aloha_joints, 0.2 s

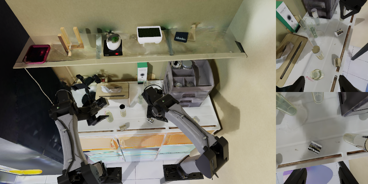R joints 33 83 78 -70 14 42, 271 -87 136, 32 -6 -94, -18 -98 0, 54. L joints 20 74 78 -81 51 88, 258 179 218, 39 -68 -62, -91 -37 -17, 58. Camera -86 33 903, 55 -3 -84, -5 -100 0
[0.355, 1.290, 1.355, -1.420, 0.892, 1.529, 0.63, 0.577, 1.452, 1.365, -1.223, 0.243, 0.726, 0.58]

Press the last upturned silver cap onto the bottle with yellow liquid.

[0.428, 1.238, 1.351, -1.478, 1.002, 1.561, 0.63, 0.657, 1.551, 1.372, -1.228, 0.345, 1.088, 0.58]
